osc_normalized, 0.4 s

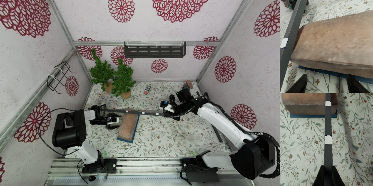R 266 -117 170, 13 55 -82, 97 -23 0, 14. L 272 216 55, 16 -85 -51, -95 1 -32, 71. Camera -56 59 795, 63 0 -77, -1 -100 0

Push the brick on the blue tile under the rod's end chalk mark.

[0.003, 0.008, 0.033, -0.018, 0.015, 0.006, 1.00, -0.011, -0.034, -0.002, 0.000, -0.002, -0.026, -0.49]
